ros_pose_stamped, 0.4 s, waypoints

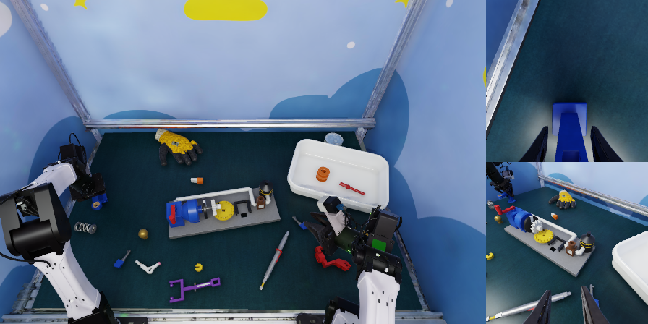R 232 -249 196, 66 65 -38, 70 -72 0, 28. L 426 465 44, 30 14 -94, 43 -90 0, 43. Camera -125 -58 883, 64 -1 -77, -1 -100 0
right_pose: {position: {x: 0.2315, y: -0.2490, z: 0.1964}, orientation: {x: -0.768, y: -0.312, z: -0.518, w: 0.210}}
right_gripper: {position: 0.0283}
left_pose: {position: {x: 0.4258, y: 0.4653, z: 0.0442}, orientation: {x: -0.961, y: -0.215, z: -0.167, w: 0.037}}
left_gripper: {position: 0.0430}

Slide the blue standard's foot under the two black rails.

right_pose: {position: {x: 0.2316, y: -0.2492, z: 0.1963}, orientation: {x: -0.769, y: -0.312, z: -0.518, w: 0.209}}
right_gripper: {position: 0.0290}
left_pose: {position: {x: 0.4275, y: 0.4626, z: 0.0654}, orientation: {x: -0.962, y: -0.209, z: -0.170, w: 0.036}}
left_gripper: {position: 0.0000}
